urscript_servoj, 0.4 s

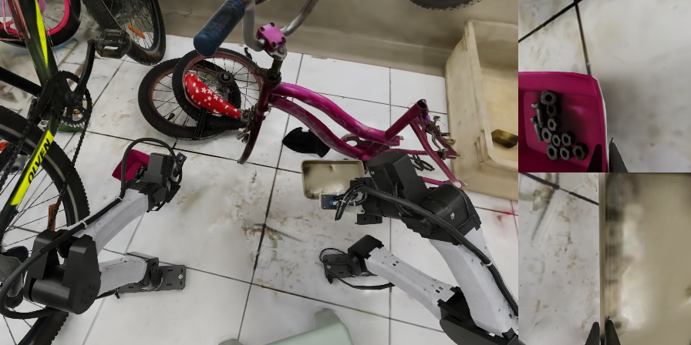R joints 31 42 69 -84 -2 -60, 120 -230 259, 46 32 -83, 88 -5 46, 3. L joints -17 72 35 -23 -22 24, 292 289 71, 55 23 -80, -42 -75 -51, 4. Camera -126 -6 877, 47 -3 -88, -6 -100 0
servoj([0.5426, 0.7287, 1.2091, -1.4726, -0.0324, -1.0422]) # right
rq_move(247) # right
servoj([-0.2965, 1.2631, 0.6054, -0.3943, -0.3911, 0.4228]) # left
rq_move(245) # left

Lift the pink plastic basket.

servoj([0.9014, 0.9153, 1.0224, -1.2683, -0.0483, -1.2156]) # right
rq_move(255) # right
servoj([-0.2965, 1.2454, 0.6131, -0.3951, -0.3908, 0.4248]) # left
rq_move(255) # left
